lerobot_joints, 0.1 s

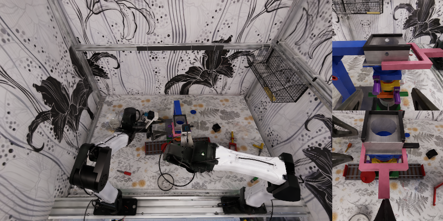R joints 74 90 85 -69 42 63, 199 -22 251, 72 3 -70, 6 -100 1, 0. L joints -12 92 48 22 72 19, 319 69 225, 8 -99 -15, -100 -8 -1, 71. Camera -129 58 897, 64 0 -77, -1 -100 -1
{"right_j1.pos": 74.4, "right_j2.pos": 89.7, "right_j3.pos": 85.4, "right_j4.pos": -68.7, "right_j5.pos": 42.4, "right_j6.pos": 63.1, "right_grip.pos": 0, "left_j1.pos": -11.7, "left_j2.pos": 91.8, "left_j3.pos": 48.3, "left_j4.pos": 22.4, "left_j5.pos": 71.6, "left_j6.pos": 19.1, "left_grip.pos": 78}

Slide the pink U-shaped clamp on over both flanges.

{"right_j1.pos": 73.7, "right_j2.pos": 90.4, "right_j3.pos": 85.7, "right_j4.pos": -67.1, "right_j5.pos": 41.4, "right_j6.pos": 62.6, "right_grip.pos": 0, "left_j1.pos": -11.7, "left_j2.pos": 91.8, "left_j3.pos": 48.3, "left_j4.pos": 22.4, "left_j5.pos": 71.6, "left_j6.pos": 19.1, "left_grip.pos": 79}
